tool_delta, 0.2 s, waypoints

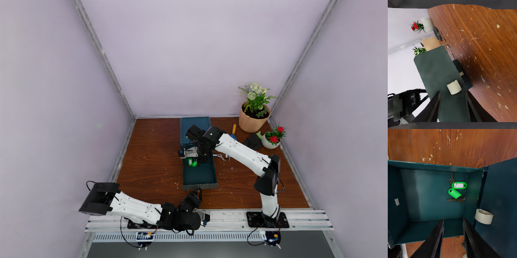R 19 677 371, -20 97 15, -11 -17 98, 30. L 14 756 225, 47 36 81, -47 87 -11, 46. Camera 867, 0 76 65, 100 1 0

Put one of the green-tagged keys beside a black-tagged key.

R500496512503498500499 L496504499500499500501
